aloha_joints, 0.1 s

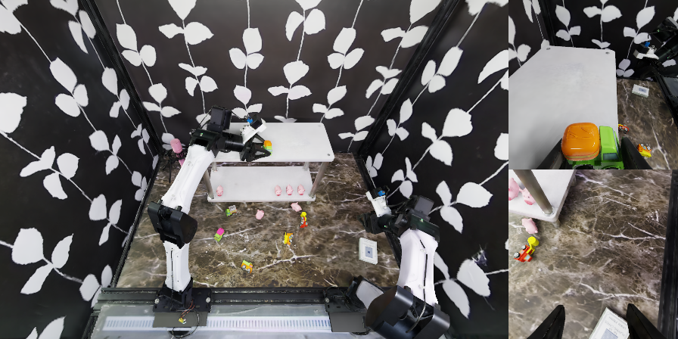R joints -34 61 51 -53 -30 -43, 251 -372 180, 62 18 -77, 27 -96 -1, 58. L joints -20 116 130 -54 56 33, 412 14 374, 12 -93 -34, -99 -14 4, 48. Camera -110 60 906, 63 -1 -78, 0 -100 1
[-0.352, 2.019, 2.268, -0.942, 0.984, 0.580, 0.52, -0.601, 1.056, 0.894, -0.925, -0.518, -0.744, 0.63]

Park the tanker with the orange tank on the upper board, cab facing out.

[-0.347, 2.024, 2.195, -0.752, 1.049, 0.560, 0.48, -0.601, 1.056, 0.894, -0.925, -0.518, -0.744, 0.64]
